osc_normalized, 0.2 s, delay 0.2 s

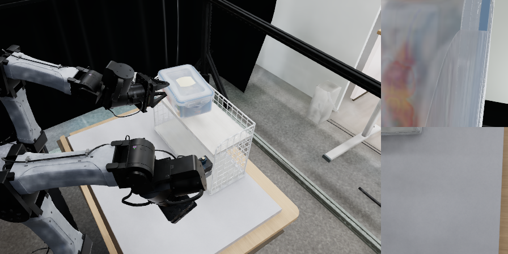R 275 -318 257, 44 19 -88, 6 -98 -18, 59. L 419 7 329, 96 9 -27, 27 4 96, 32. Camera 64 -687 901, 40 61 -69, 84 -54 0

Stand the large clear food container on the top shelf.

[0.000, 0.000, 0.000, 0.000, 0.000, 0.000, -0.27, 0.043, -0.007, -0.071, 0.007, -0.004, 0.042, 0.55]
